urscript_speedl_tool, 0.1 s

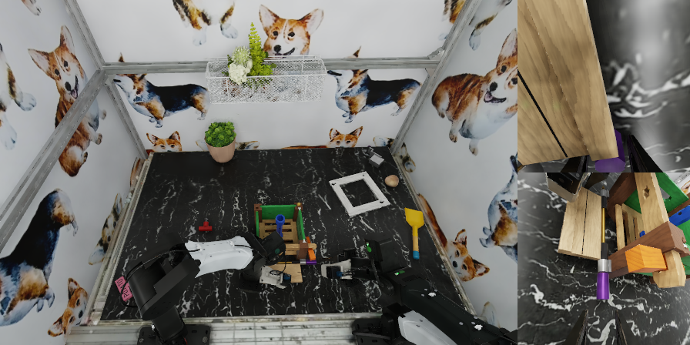R 199 827 318, -75 57 33, -2 -52 86, 26. L -29 877 282, 0 100 0, -16 0 -99, 36. Camera 891, -1 76 64, 100 1 0

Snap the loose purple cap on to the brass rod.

speedl(in_tool([0.000, 0.000, 0.000, 0.00, 0.00, 0.00]), a=5) # right
rq_move(186) # right
speedl(in_tool([0.000, 0.000, 0.000, 0.00, 0.00, 0.00]), a=5) # left
rq_move(255) # left
